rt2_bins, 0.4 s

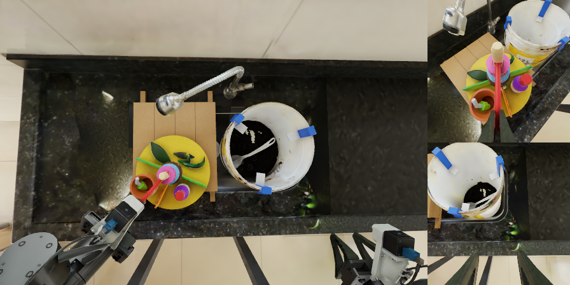R 287 -321 261, 57 0 -82, 0 -100 0, 50. L 365 121 249, 54 -47 -70, -67 -75 -1, 7. Camera 459 -10 692, 8 -7 -99, -1 -100 6

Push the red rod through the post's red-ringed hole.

0 128 128 128 128 128 128 118 133 122 127 128 128 128 255
